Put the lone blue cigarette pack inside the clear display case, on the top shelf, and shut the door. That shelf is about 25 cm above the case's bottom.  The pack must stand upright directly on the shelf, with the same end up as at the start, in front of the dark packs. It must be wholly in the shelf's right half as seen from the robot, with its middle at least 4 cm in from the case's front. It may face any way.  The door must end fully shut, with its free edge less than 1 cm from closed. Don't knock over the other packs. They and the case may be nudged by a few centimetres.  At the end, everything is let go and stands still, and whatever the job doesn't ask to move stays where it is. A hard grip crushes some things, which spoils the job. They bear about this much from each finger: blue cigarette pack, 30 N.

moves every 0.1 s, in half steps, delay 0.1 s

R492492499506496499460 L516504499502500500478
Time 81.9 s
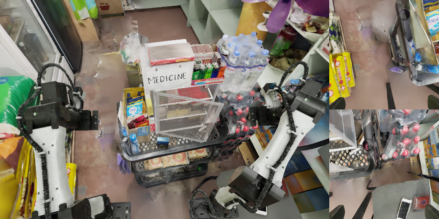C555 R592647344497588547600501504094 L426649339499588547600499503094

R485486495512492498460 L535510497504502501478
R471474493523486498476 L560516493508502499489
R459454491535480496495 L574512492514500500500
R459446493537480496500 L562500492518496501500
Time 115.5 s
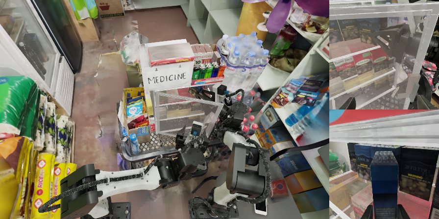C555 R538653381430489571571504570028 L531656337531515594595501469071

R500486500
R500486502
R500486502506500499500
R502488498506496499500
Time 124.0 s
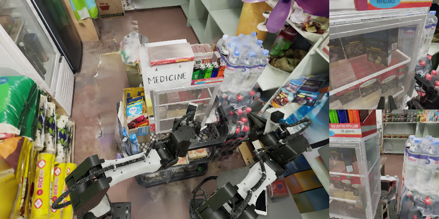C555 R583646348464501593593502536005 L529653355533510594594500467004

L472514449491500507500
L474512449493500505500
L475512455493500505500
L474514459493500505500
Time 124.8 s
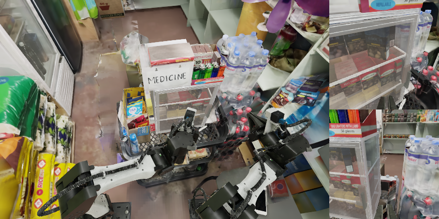C555 R583646348464501593593502536005 L527651348535512593594501465004

L478516474493498505500
L479518478493498505500
L481518479493498503500
L481516479493500503500
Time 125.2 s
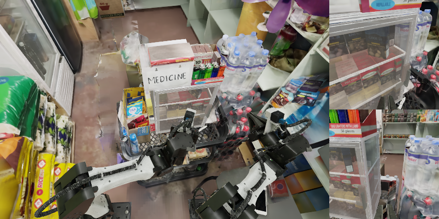C555 R583646348464501593593502536005 L527652348535512593594501465004

L481516477493500503500
L485512481
L492508489
L497508495
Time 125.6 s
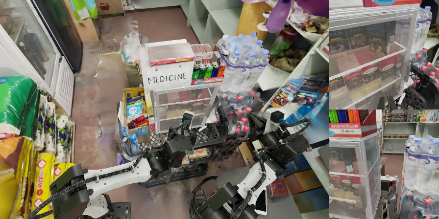C555 R583646348464501593593502536005 L525652345535514593594501465004

L498508500
L500504500
hold
hold
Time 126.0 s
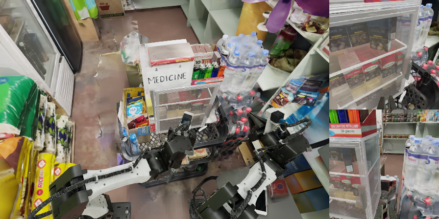C555 R583646348464501593593502536005 L524654345534516593594501465004

hold
hold
hold
hold
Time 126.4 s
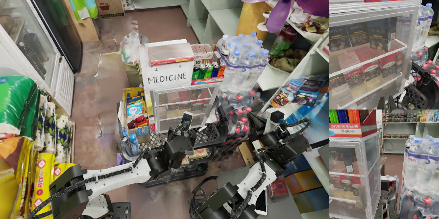C555 R583646348464501593593502536005 L524654345534516593594501465004

hold
hold
hold
hold
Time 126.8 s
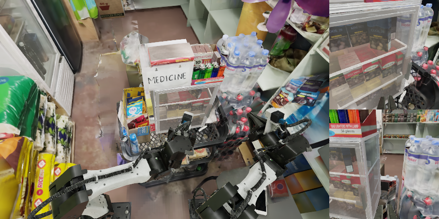C555 R583646348464501593593502536005 L524654345534516593594501465004

hold
hold
hold
hold
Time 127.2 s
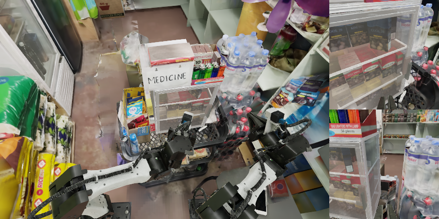C555 R583646348464501593593502536005 L524654345534516593594501465004

done
